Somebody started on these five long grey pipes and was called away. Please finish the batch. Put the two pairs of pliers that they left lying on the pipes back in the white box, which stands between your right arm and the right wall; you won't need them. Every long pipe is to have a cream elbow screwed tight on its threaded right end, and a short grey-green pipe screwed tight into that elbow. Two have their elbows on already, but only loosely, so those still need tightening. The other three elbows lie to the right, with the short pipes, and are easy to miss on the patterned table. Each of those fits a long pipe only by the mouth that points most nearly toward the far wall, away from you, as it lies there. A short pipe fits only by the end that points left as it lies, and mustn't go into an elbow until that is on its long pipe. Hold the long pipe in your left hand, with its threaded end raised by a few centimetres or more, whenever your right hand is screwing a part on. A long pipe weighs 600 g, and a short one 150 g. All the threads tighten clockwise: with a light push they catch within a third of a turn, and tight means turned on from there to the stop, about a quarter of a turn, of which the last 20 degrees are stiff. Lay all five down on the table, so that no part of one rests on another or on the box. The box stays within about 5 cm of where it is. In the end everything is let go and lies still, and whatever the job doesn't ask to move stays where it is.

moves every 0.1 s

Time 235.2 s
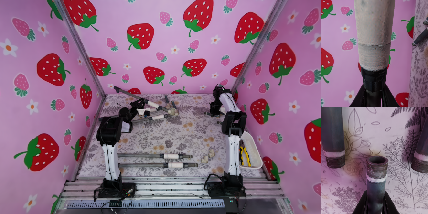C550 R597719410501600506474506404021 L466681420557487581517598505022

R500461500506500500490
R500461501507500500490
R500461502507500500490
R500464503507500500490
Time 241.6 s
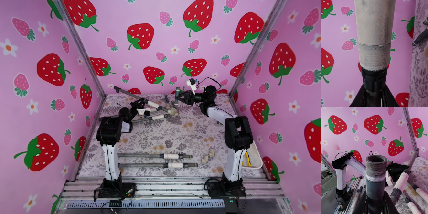C550 R519648392400492498495544590020 L466681420557487581517598505021

R490503492515495501490
R492501494513496501490
R494499496510498501490
R496496497509499501490
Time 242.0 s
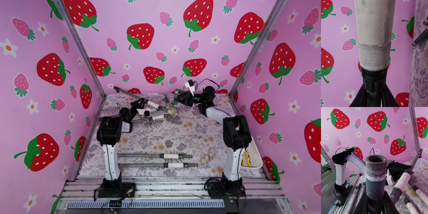C550 R517650391400493494492538592020 L466681420557487581517598505021

R496495497508499501490
R496495497506499501490
R496495498505500501490
R496496498504500501490
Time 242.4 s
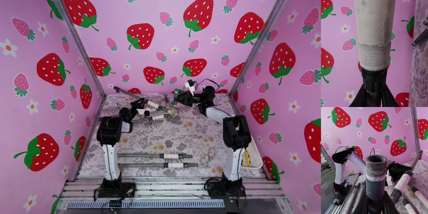C550 R517649390400493493491535593020 L466681420557487581517598505021

R498497499504500501490
R499497500
R500497501
hold
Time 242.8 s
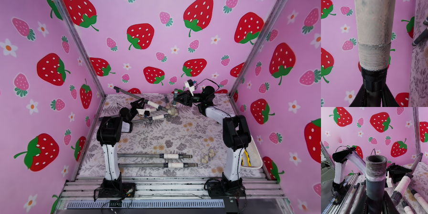C550 R516648390401492493491532594020 L466681420557487581517598505022

hold
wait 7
R500507500
R499513499500501502490
R499517497
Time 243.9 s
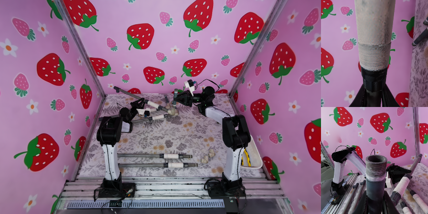C550 R516649390401491493491530595020 L466681420557486581517598505022

R499521495
R498521493
R498519492
R499515494
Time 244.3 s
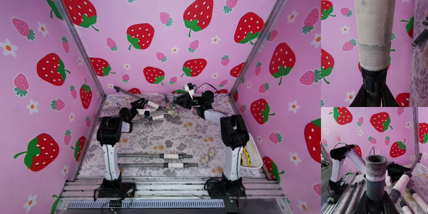C550 R516653389401490494491528596020 L467681420557487581515599505022

R499514495497499499490
R499512497496503497490
R499513497495506496490
R499512497494511495490
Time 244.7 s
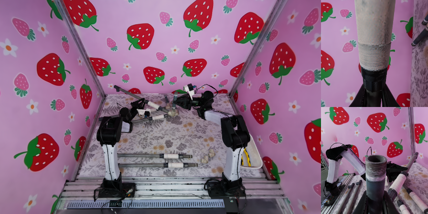C550 R516654390400491500497528596020 L467681419558487580514599506022

R499509494494514493490 L499500501498499498490
R498508493494518492490 L498500501498499498490
R498509494494521491490 L498500501498499498490
R499511495494523490490 L498500501
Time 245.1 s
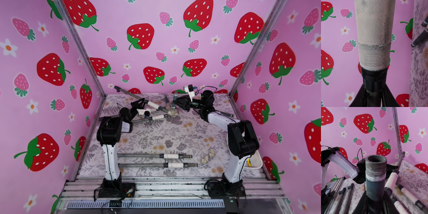C550 R516653389401495516514530594020 L467681419558487580516599505022

R500514497493524490490
R502515498493525489490 L498500501
R503516498493526489490 L498500501
R504516498493526489490 L498499501
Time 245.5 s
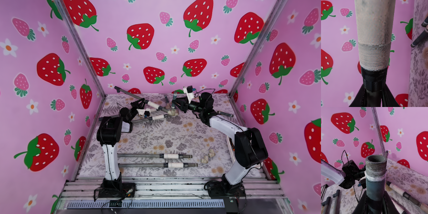C550 R515653390409503541540530587020 L467682419558487580517599504022

R505516498493527490490
R506516498492527490490
R507516498492527490490
R508517498492527490490
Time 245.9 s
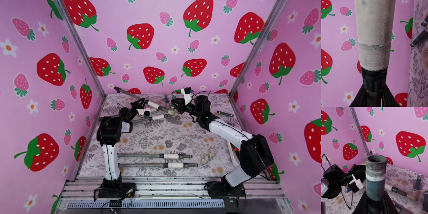C550 R514652390426512566567528569020 L467682420558488581517599503022

R509518498492528489490
R510518498492528489490
R510518498491528490490
R511516498491528490490
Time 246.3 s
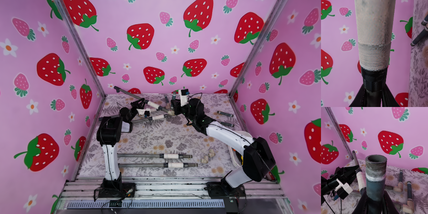C550 R514653390448519583585522548020 L467682420558488581516599504022

R512515498491528490490
R512515498492528491490
R512517500492529491490
R512519500492530490490
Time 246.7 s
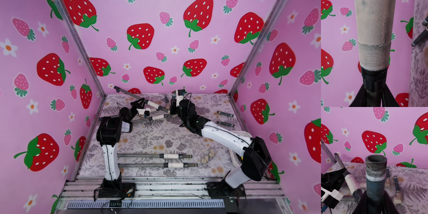C550 R515652390473525593596517524020 L467681420557487581516599504022

R512519500492530490490
R513519498492530490490
R515519497492530490490
R517519496492530489490
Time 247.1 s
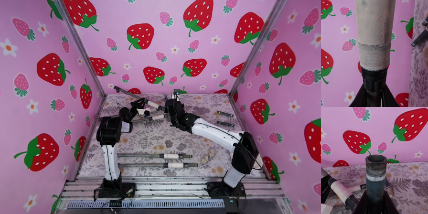C550 R514653391500529596599511497020 L467681420557487581516599504022

R518518494492530488490
R519518493492531487490
R520517491492530486490
R519518490493522488490 L492497488501493503490
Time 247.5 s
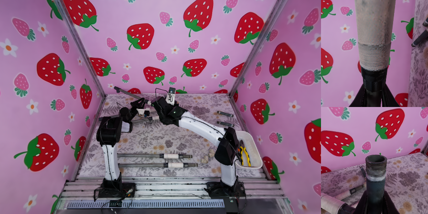C550 R514653393525532591596505472020 L467681420557487581517598503022

R520517488495514490490 L484493476502487505490
R522509488497509492490 L483491472503485508490
R518502491499506494490 L481485472505482508490
R514501494499504496490 L479482472506480509490
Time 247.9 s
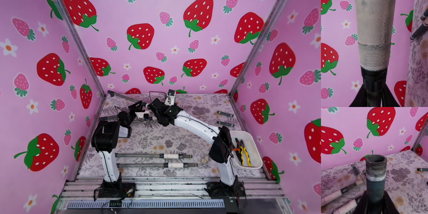C550 R516657391536533587593499462020 L462679410547490588512599505022

R511502495498503496490 L480487474504480508490
R508502496498502497490 L481487472504479508490
R507501497499501497490 L482489470503478509490
R503500499 L483496474501479509490
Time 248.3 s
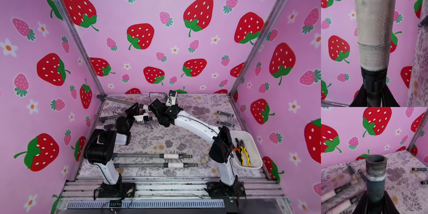C550 R519658389539533586592494460020 L457671399530486594508599512022

L486500476500480510490
R499498500 L491506479498483510490
R499498500 L492509481497484509490
R498498500 L492509484496486509490
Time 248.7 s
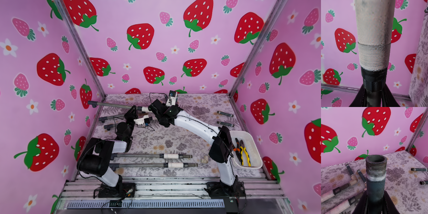C550 R519658390540533586591494460020 L455667390516485598501599515022

R498497499 L493509488497488508490
R498493500 L494510494496491508490
R499491501 L496512500496494507490
R499490502 L497514503496496507490
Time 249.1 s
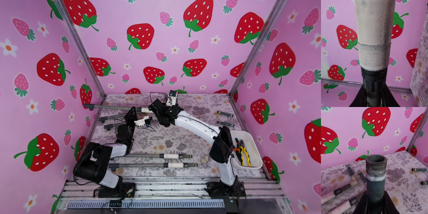C550 R519657390540532586591495460020 L455666387511485598499599516022

R499488503 L498516504496497506490
R499487503 L498516504496497506490
R500488503 L499517504495497507490
R500491503 L499518504494497508490
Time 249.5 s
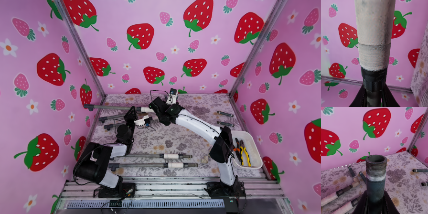C550 R519654390539533586592497460021 L454664387509483598501598517022

R500494502 L500520505494498508490
R499497502 L499520505494498508490
R497498501 L499519504494498507490
R496498500 L498514503495498506490
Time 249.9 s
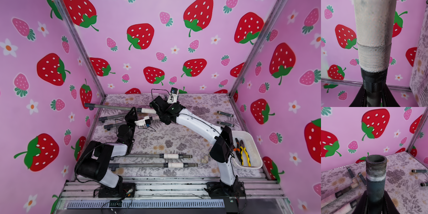C550 R520654391539533586591497459021 L455667387510485598498599515022

R495497500 L498509502496498504490
R495499500 L498507501497499502490
R496502500 L499505501
R498507502 L505493498503504496490
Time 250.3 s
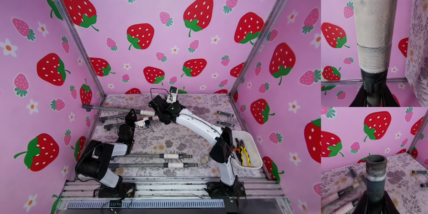C550 R519651390538532587592497461021 L451673389503494600487599506022

R501507504 L510484497506507494490
R501506504 L511483496507507494490
R501503503 L510483496506506494490
L508484497506505495490
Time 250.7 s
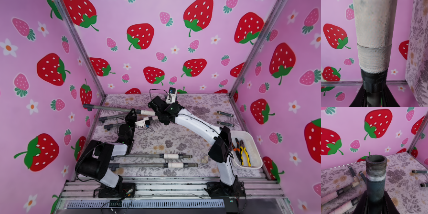C550 R518653390538533586592495461021 L452673389505493600490599507022

L504487497505503496490
L502489498504502498490
L500492498
L499496499
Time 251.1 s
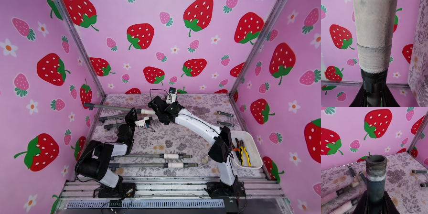C550 R518653390538533586592495461021 L453670388508489599493599512022

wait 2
L499503500
L499503500
L499503500
L499503500
L500503500
L500503500
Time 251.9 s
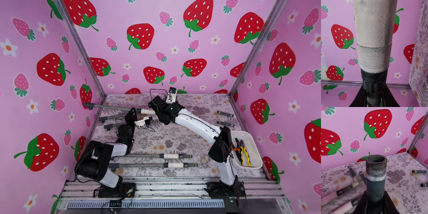C550 R519653391538533586592495461021 L453669388508488599494599513022

L500502500
L499502501
R499500500501492503490 L499503506499501500490
R499500500501484505490 L500505511499504499490
R499497499502477508490 L503506515499506498490
R494486501504472511490 L502503519500507495490
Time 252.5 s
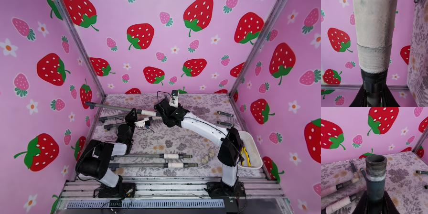C550 R521658390528536589596496472021 L454673389512492599492599509022

R488479503506470514490 L503498521502508495490
R485478504507469514490 L505494522503509495490
R484480503507468514490 L508493521504510495490
R483482501507467513490 L509494521504510495490
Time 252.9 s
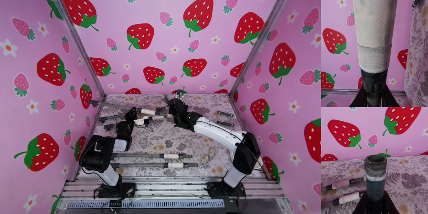C550 R521657391504537593600505493021 L453675394516493598496600507022

R482481499508466513490 L509495521504510495490
R481479498508466513490 L508495521504510495490
R481477496509465514490 L508494520504510496490
R481476494509465514490 L508493520504510496490
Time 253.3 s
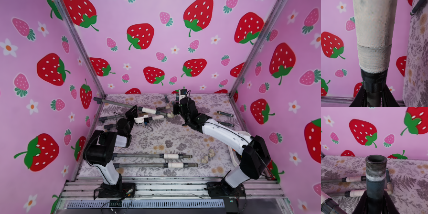C550 R521659393474535590596516522021 L455677399525494597500600506022

R482476492509464514490 L508493519504510496490
R481475490510464514490 L508494520504510496490
R481475488510464514490 L508495519504509495490
R481475485510463514490 L508496519503509495490
